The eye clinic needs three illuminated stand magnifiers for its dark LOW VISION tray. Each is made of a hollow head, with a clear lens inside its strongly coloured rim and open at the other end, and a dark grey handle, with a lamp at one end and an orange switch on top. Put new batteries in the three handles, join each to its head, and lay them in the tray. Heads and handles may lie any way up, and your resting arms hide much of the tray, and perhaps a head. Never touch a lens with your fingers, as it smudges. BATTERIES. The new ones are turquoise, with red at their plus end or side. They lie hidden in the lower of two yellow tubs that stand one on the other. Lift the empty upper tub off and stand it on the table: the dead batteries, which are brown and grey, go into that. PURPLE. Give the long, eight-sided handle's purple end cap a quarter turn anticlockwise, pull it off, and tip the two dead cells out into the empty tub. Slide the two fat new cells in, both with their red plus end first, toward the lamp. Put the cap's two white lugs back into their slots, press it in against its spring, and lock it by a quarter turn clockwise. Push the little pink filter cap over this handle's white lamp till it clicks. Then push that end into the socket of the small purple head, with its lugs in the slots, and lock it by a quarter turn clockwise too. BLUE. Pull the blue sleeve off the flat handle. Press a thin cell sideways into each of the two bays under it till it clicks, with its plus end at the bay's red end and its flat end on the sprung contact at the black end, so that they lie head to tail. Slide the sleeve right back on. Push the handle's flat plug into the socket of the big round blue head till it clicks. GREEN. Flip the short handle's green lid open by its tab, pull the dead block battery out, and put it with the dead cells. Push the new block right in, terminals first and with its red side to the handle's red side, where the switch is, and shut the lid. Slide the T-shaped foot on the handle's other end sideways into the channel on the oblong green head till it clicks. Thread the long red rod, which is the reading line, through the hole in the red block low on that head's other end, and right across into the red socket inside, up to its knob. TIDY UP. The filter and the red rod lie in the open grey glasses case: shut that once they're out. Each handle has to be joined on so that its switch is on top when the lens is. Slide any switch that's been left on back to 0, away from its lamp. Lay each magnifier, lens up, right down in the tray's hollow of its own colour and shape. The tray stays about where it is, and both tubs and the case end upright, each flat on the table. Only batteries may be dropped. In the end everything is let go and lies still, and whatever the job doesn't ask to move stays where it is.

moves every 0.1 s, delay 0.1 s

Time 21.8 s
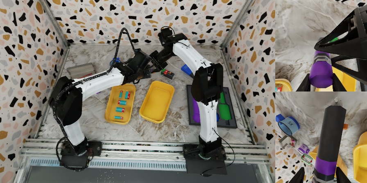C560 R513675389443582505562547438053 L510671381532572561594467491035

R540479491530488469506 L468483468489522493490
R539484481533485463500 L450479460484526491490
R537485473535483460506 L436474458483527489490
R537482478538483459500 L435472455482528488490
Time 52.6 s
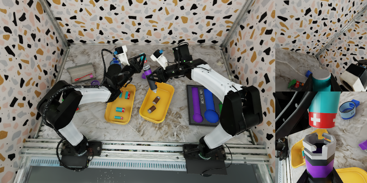C560 R512663366416553514543548577035 L506643386562488578549429450026

R500502500 L502499494503499499490
R500502500 L502499495
L501501497
L502502497501499500490
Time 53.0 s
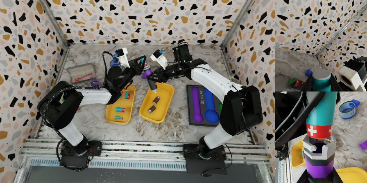C560 R512663366416553514543548577035 L506644384562487578549429450026

L503504497
L503503499
L501502500
hold
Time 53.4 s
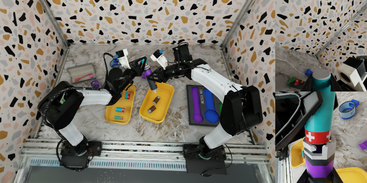C560 R512663366417553514543548576035 L507645383562487578549429450026

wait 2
L499501501
L498500502
L498501501
L497502501
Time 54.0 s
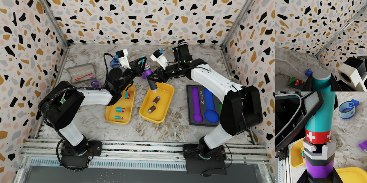C560 R512663366417553514543548576035 L507645383561487578549429450026

L497502501
L498501502
L499501501
hold
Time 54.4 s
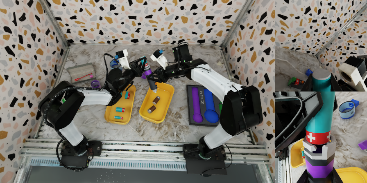C560 R512663366417553514543548576035 L507645383561487578549429449026

hold
L500500500
L502500498501501499490
L503501497
L502502496
L502504496
L503504494
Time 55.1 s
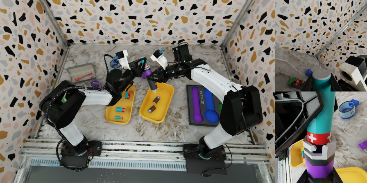C560 R512663366417553514543548576035 L507646382561486578549429449026

L504504494
L506507494
L507509493
L507509494
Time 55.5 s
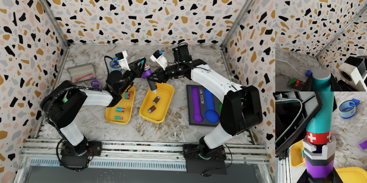C560 R512664366417554513543548576035 L506646382560484579549429449026

R500498501 L507508494498502501490
L504503497
R500498501 L503502497
R500498501 L503502497
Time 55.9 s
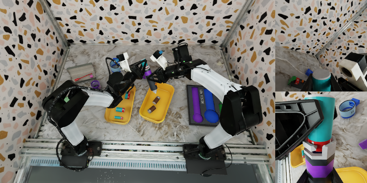C560 R512664366417554513543548576035 L507648381560485578549429449026

L503502497
L503502497
R499498500 L503502498
R499498500 L502502498
R499498500 L502502498
R500498501 L502502498
R500498501 L502502498
R499498501 L502502499
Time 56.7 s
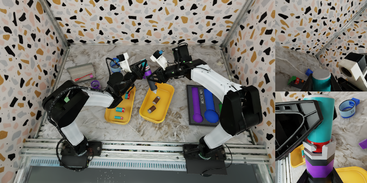C560 R512664366417554513543548576035 L507648381560485578549429449026

R499498501 L502501499
R499498501 L502501499
R499498501 L502501499
R499498501 L502501499
R499498501 L502501499
R499497501 L502500499
R499497501 L502500499
R500497501 L502500499
R500497501
R499497501
R499497501
R499497501
R499497501
R499497501 L501500499500501501514
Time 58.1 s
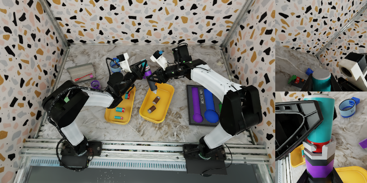C560 R512664366417554513544548576035 L507648381560486579549429450026

R499497501 L501500499500501501511
R500497501 L501499499500500500508
L496498502
L494501496501500501500
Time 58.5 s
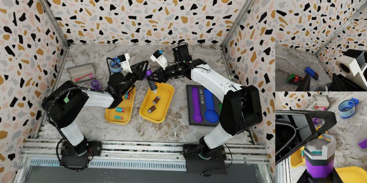C560 R512664366417554514544548576035 L509649380562487577548429449036

L493505489501501503500
L488516477499507511500
L485526469498513519500
L481532463498522529508
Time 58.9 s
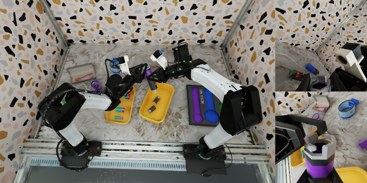C560 R512664366417554514543548576035 L507651375566490574549431447036

L479536462498528535508
R501504497 L471532467501529537505
R502505496 L469533466502531539500
R502506496 L468540466502531540500
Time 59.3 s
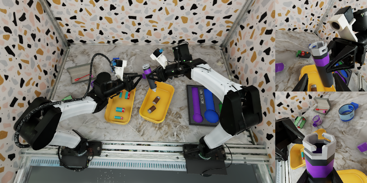C560 R512662367416552515543547577035 L500656363583513554551447432043

R502505496 L468539467503531539500
R502505496 L467538469504530538500
R502505496 L464539469504529539500
R501504497 L462540471505529540500
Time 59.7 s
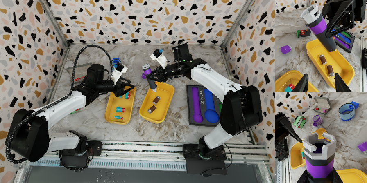C560 R512663367416553514543547577035 L491664355586542529544469415043

R501504498 L461541473504529541500
R501503498 L460545475503529543500
R501503499 L458546477503528545500
R501503499 L457545479504527545500
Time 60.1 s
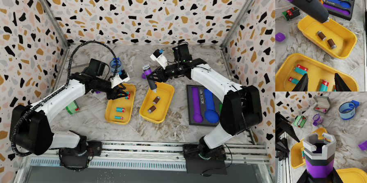C560 R512663366416553514543548577035 L484672348573568510523489403043

R501502499 L457543482504526545500
L462541484504524541500
L466539489504521538500
L474536494503515529500
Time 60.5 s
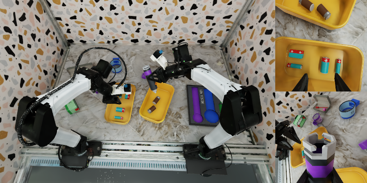C560 R512664366417554513543548576035 L476682342545589499498500400043

L481535499502509521500
L484530500500503514500
L486528498498500510500
L487520499498499508500
